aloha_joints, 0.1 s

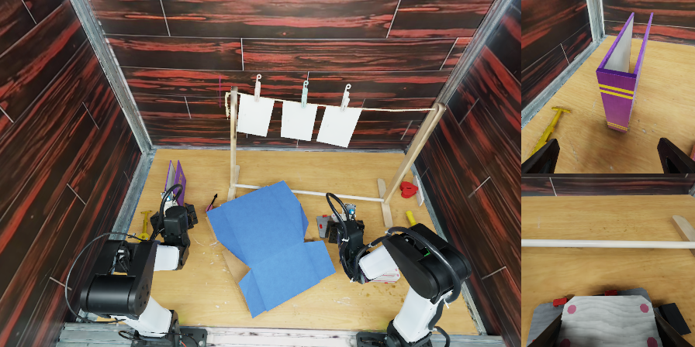R joints 27 105 24 52 29 14, 377 -219 38, 89 -11 -44, -12 -99 1, 74. L joints -1 91 23 41 -26 -8, 376 367 87, 82 41 -41, 42 -91 -7, 91. Camera -101 53 893, 63 2 -78, 3 -100 0
[-0.015, 1.580, 0.398, 0.715, -0.452, -0.143, 1.00, 0.479, 1.832, 0.417, 0.903, 0.504, 0.241, 0.81]

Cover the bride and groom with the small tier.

[-0.015, 1.580, 0.398, 0.715, -0.452, -0.143, 1.00, 0.480, 1.856, 0.417, 0.946, 0.509, 0.255, 0.77]
